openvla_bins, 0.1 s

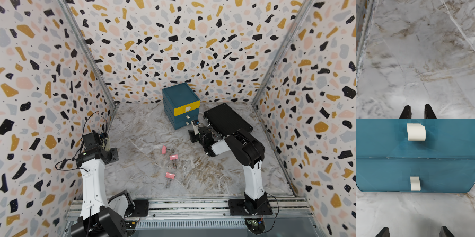R 97 79 999, -39 -38 84, 90 -34 27, 47. L -346 197 765, -12 23 97, 96 -21 17, 11. Camera 877, -1 -64 -77

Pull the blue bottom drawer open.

128 128 128 128 128 128 130 128 128 128 128 128 128 30
